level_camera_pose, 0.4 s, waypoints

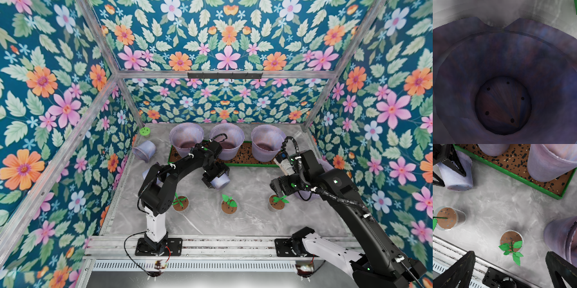R 268 647 308, -20 88 42, 91 0 42, 90. L 23 814 395, 41 91 -10, 74 -26 62, 90. Camera 890, 0 79 62, 100 0 0
R567662327480588542591500542090 L506703349541591490574474562090

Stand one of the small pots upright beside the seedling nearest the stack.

R567661328480587544590500543091 L506703349541591490574474562083
